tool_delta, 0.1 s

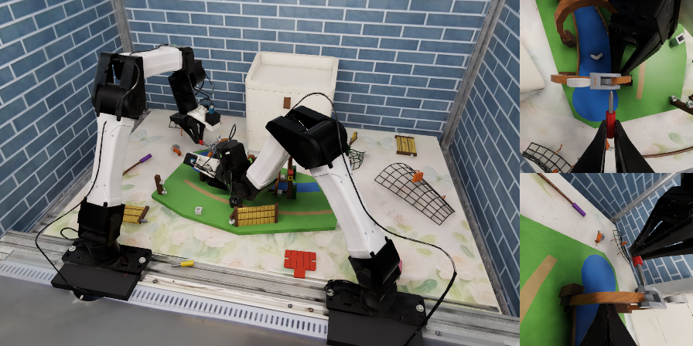R -138 633 857, -47 31 83, 36 -79 50, 0. L -184 580 911, 21 96 -16, -63 1 -77, 11. Camera 704, 0 62 79, 100 0 0

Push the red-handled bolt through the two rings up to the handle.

R500499499497498495500 L500500500500500500489
